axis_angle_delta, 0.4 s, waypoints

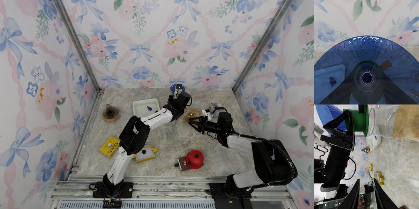R 332 -120 157, 41 89 -20, -10 -17 -98, 30. L 508 -47 182, 92 -5 -39, -6 -100 0, 58. Camera -120 83 879, 63 0 -78, 0 -100 1

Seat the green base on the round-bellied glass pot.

right position: 0.0 0.1 0.0; rotation: -0.94 -0.34 -0.09 0.8; gripper: 3.0
left position: 0.0 0.0 -2.1; rotation: -0.69 -0.61 -0.38 0.5; gripper: 1.8
